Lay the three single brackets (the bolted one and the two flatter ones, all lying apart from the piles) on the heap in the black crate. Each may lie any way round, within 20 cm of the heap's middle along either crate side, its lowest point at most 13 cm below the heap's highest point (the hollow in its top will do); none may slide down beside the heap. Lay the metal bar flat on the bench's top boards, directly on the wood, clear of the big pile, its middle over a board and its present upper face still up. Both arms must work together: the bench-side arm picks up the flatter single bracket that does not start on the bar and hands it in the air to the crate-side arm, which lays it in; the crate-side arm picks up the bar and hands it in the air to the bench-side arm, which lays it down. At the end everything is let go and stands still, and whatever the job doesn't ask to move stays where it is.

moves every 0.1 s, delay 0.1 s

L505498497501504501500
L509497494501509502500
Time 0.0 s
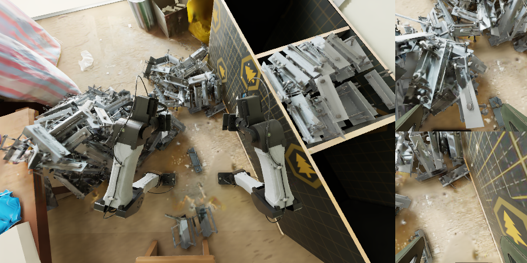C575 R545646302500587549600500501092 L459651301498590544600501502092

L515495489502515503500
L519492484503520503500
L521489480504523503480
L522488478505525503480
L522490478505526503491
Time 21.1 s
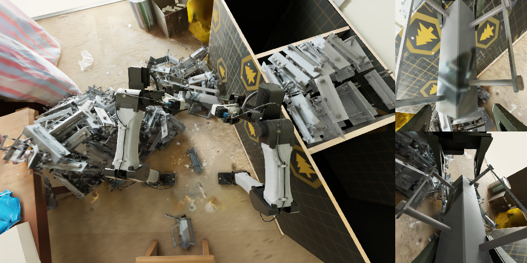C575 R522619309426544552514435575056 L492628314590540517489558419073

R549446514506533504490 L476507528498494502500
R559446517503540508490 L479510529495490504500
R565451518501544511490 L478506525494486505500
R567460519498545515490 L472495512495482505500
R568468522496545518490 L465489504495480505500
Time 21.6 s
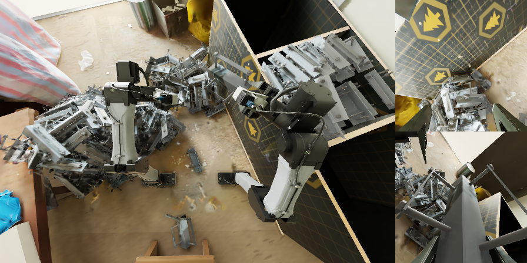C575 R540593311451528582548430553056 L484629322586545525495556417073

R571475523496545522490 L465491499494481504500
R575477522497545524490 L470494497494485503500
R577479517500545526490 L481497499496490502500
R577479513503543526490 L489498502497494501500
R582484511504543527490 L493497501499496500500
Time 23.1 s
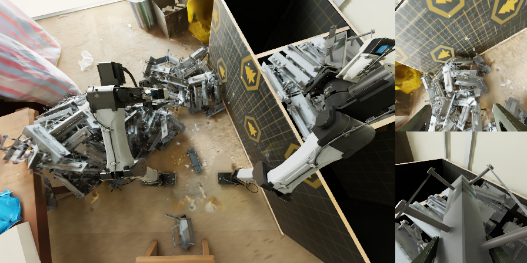C575 R608589323540530587591493460056 L473628322577551538508550414073

R518525499491509503490
R517517498494509501490
R518517498494509501490
R518517498494509501490
R517517498494509501490
R517517498494509501490
R518517498494509501490
R517516498494509501490
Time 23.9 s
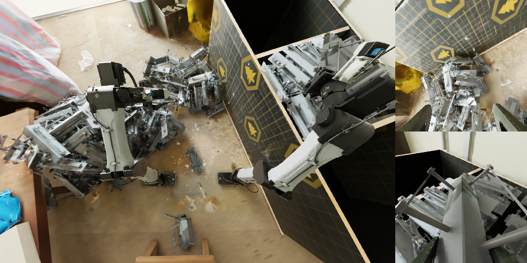C575 R608591324540532586591494460056 L473628322577551538508550414073

R517516499494508501490
R515515499494507501490
R513514500495506502490
R511513502495505502490
R509511503496503502490
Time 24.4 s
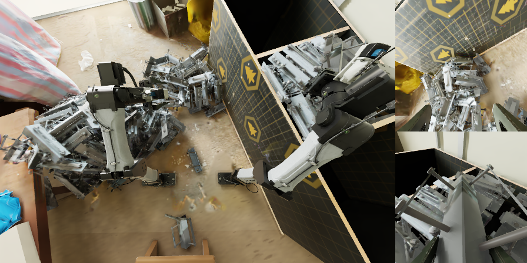C575 R610592322545533583589492455056 L473628322577551538508550414073

R508510504497502502490
R506510505498501502490
R506510505498501502490
R505511504497501502490
R505510504497501502490
R505509504498501502490
R506509505498501502490
R506510505497501502490
R505510504497501502490
R505509505
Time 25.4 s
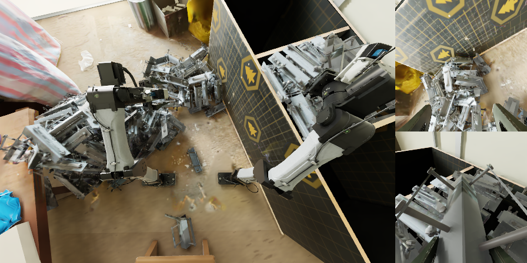C575 R611592322546534582588492454056 L473628322577551538508550414073

R504509504
R504509504
R503509504
R503509504
R502503502499500501490
R500497500500500500490
R500497500500500500516
R499497500500500500516
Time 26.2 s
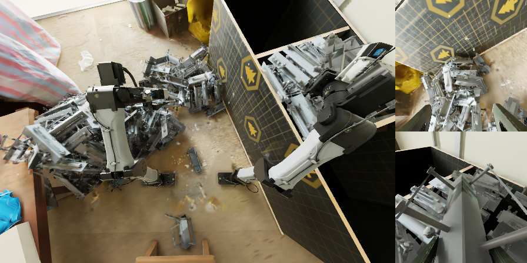C575 R612592322546535582588492454057 L473628322577551538508550414073

R499497500501500499514
R495496502501497498500
R494496502500497497500
R494495502500496496500
R494497502499496497500
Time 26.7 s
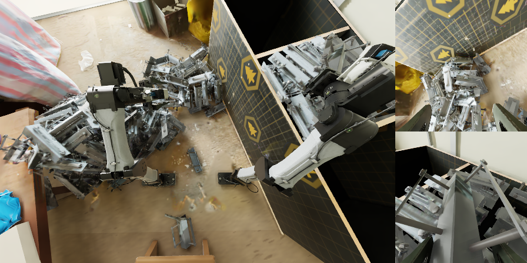C575 R613592322548536580587495451071 L473628322577551538508550414073

R494497502499497497500
R491491497501497496500
R489485491503497496500
R484477482506497495500
R476468475508497494500
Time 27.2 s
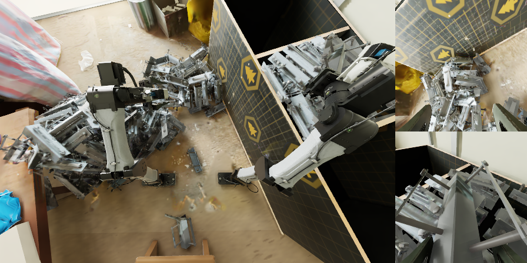C575 R613592322548535581587492452071 L473628322577551538508550414073

R461463471509493493500
R449457468510490491500
R431453464511483490500
R420455460511479489500
R414463458509473488500
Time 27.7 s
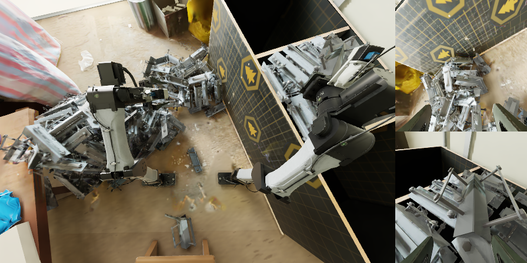C575 R596587316538532587593486465071 L473628322577551538508550414073

R412474456505470488500
R415493457499467488500
R418506462496464488500
R423517462493462487500
R425522461492461487500
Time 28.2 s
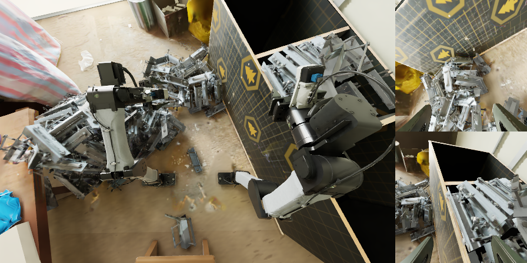C575 R562592303503541591595470510071 L473628322577551538508550414073

R429524458493459487500
R434524456494458487500
R440524453496457487500
R442524451497456488500
R445525448497455489500
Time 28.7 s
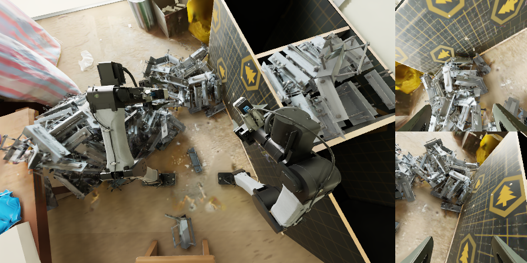C575 R535610289469562572564458564071 L473628322577551538508550414073

R448524447497455490500
R452525447497455491500
R454525446496454492500
R458526443496454493500
R459525441496453494500
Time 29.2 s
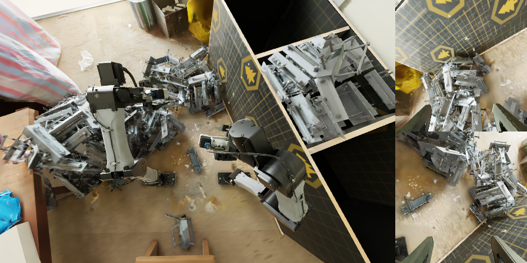C575 R515628271453579538506460591071 L473628322577551538508550414073

R462527438495453495500
R464526437494454495500
R465528435494454495500
R466529434493454496500
R469531432492454497500
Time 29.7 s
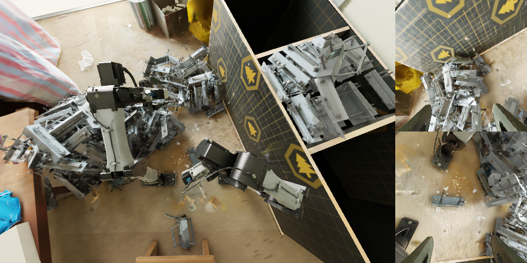C575 R502646248459591502444473578071 L473628322577551537508550414073

R472531429491454497500
R476532425489454497500
R479533424488455498500
R483533423486457498500
R486533422484459498500
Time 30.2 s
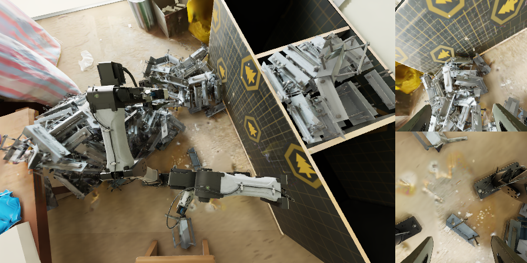C575 R493667222482595475406491533071 L473628322577551537508550414073

R489533425482463499500
R491534428481467499500
R491532437480473499500
R489530444479477499500
R485531453477482500500
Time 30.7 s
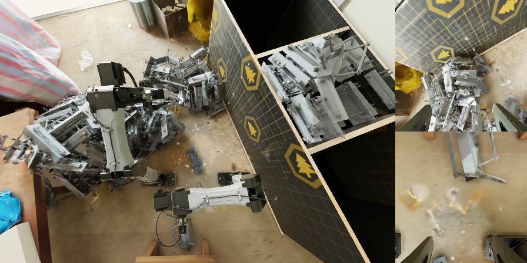C575 R489688200505591459400502492071 L473628322577551537508550414073

R482532458476486501500
R483529465477490501500
R483525470478493501500
R488519469481496502500
R492516466483498502500
